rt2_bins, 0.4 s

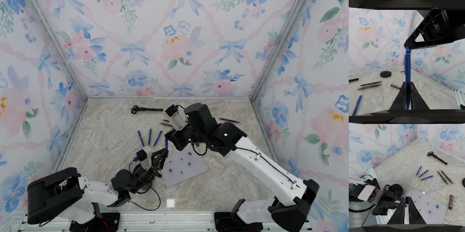R 239 -5 320, 36 70 -61, 79 -58 -21, 8. L 215 8 238, 69 -69 24, -73 -66 19, 9. Camera -126 -18 888, 63 -1 -78, -1 -100 1

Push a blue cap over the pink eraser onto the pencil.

0 128 128 129 128 128 128 255 128 128 128 128 128 128 255
